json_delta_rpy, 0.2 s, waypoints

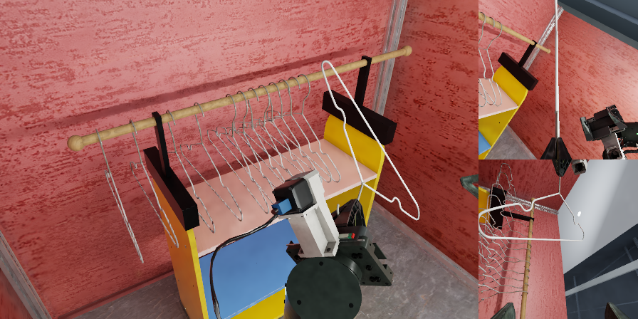R 206 -176 613, 44 86 27, -44 -6 90, 69. L 224 76 641, 56 -82 15, -73 -39 57, 2. Camera -2 351 952, 73 -37 -57, -47 -88 -3

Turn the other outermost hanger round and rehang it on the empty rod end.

{"right": {"position": {"x": -2.6, "y": 1.3, "z": -3.0}, "rotation": {"roll": -0.6, "pitch": 0.9, "yaw": 1.1}, "grip": 0.75}, "left": {"position": {"x": 7.4, "y": -1.7, "z": 0.0}, "rotation": {"roll": 19.5, "pitch": -29.3, "yaw": 1.4}, "grip": 0.00}}
